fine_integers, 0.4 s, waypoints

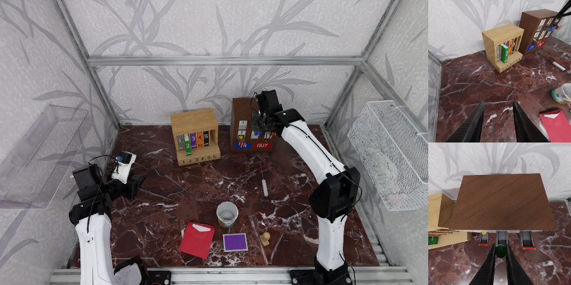R 522 -132 246, 70 2 -71, 0 -100 -3, 18. L 288 316 231, 78 -37 -50, -42 -91 1, 44. Camera -119 59 889, 64 0 -77, -1 -100 0
52187,-13234,24622,-28831,163,-11762,1762,28785,31648,23053,24825,-5464,14291,4441

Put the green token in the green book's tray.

52496,-13351,22634,-29155,94,-11274,0,28784,31638,23067,24814,-5469,14321,4474
